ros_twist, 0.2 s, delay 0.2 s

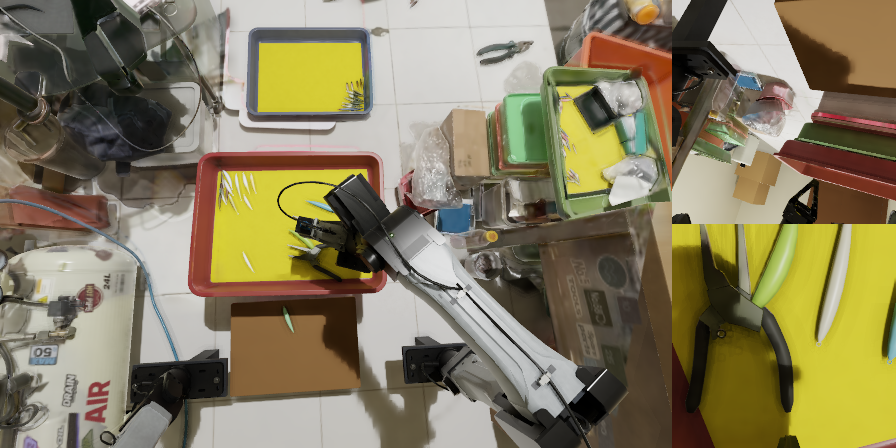R 279 -77 323, 6 22 -97, 96 -29 0, 0. L -129 9 367, 60 -42 -68, 31 90 -29, 91. Camera 218 -35 912, 17 -4 -98, -5 -100 3

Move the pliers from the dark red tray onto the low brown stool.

right_twist: {linear: {x: 0.002, y: 0.004, z: -0.046}, angular: {x: -0.12, y: 0.05, z: 0.00}}
right_gripper: {position: 0.026}
left_twist: {linear: {x: 0.000, y: 0.000, z: 0.000}, angular: {x: 0.00, y: 0.00, z: 0.00}}
left_gripper: {position: 0.092}
